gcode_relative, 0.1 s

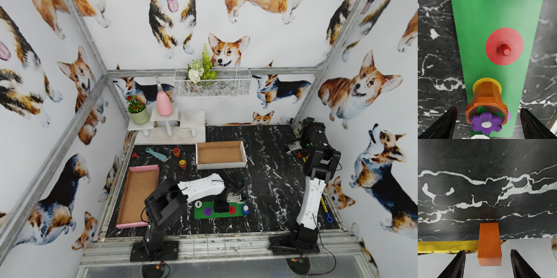R 471 -516 47, 3 -26 -96, 100 -1 3, 51. L 178 12 53, 0 1 -100, -100 0 0, 71. Camera -121 78 895, 65 -3 -76, -4 -100 0

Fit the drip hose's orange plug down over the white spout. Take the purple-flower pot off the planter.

T1 G91 G1 X0.0 Y0.0 Z0.0 A0.0 B0.0 C0.0 S49.6
T2 G91 G1 X0.0 Y0.0 Z0.0 A0.0 B0.0 C0.0 S69.8
